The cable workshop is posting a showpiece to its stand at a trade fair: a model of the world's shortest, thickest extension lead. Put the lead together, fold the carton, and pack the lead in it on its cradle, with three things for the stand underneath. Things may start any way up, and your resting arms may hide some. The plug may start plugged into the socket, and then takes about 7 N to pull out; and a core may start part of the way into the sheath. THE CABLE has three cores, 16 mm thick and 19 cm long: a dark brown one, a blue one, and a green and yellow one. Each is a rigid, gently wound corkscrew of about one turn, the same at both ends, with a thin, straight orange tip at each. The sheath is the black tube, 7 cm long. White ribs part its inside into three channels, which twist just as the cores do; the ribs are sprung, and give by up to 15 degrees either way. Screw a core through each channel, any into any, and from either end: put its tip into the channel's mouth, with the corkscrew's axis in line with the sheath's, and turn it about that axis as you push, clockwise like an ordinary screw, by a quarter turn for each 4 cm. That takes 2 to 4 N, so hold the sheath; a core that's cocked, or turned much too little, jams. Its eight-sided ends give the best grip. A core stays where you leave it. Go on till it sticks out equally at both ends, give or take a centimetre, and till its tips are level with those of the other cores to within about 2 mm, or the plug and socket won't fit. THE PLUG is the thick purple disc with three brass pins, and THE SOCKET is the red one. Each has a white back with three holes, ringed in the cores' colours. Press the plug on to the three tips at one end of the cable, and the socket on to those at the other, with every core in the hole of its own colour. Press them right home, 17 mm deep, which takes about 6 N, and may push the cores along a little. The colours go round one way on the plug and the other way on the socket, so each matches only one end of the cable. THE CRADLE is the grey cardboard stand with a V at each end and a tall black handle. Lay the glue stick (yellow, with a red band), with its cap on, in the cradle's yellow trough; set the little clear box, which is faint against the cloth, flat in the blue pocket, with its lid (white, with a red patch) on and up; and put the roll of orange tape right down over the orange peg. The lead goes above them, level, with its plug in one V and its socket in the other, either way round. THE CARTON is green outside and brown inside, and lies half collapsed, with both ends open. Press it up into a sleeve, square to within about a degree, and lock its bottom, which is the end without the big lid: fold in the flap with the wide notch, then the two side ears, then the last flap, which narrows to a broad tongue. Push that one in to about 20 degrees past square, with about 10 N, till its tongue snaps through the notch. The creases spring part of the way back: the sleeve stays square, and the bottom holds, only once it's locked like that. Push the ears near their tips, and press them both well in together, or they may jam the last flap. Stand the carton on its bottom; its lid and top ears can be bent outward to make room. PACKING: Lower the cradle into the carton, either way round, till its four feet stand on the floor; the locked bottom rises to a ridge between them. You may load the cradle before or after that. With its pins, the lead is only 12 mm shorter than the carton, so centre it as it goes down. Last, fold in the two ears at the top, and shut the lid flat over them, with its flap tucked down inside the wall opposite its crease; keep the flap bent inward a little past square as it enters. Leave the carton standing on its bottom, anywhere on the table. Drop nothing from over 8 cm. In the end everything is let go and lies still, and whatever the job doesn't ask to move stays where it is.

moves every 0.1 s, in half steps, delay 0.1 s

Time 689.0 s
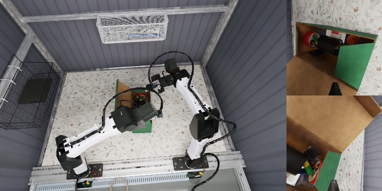C560 R500684370417555507469444577006 L493682329513583553516551416014

R509498480472518499515 L466430500494512466540
R511490479468524498500 L450404499496512458531
R511484481472522499500 L458404496498512460524
R511478477470524498500 L458414492498516458509
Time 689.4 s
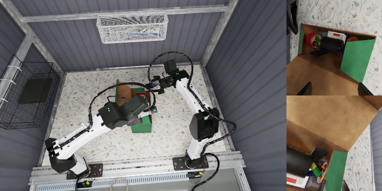C560 R501687368418556504475457587021 L487672330528582550521546414069

R513472475468528498500 L458426494494518456500
R511472477476522499500 L468448496496514466500
R511472475472524499500 L464450496498516462500
R511474475468526498500 L460456496498520458500
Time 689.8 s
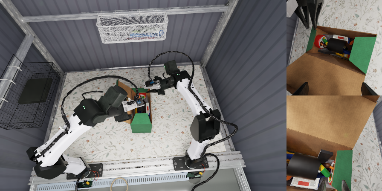C560 R502686366418557504484470594021 L480665331543577546525539411070

R513476473462530498500 L450466499496522454500
R514474469460532500500 L446462503501520452500
R514472467460534500500 L458462496503524452500
R514474469458534500500 L464466494503528452500
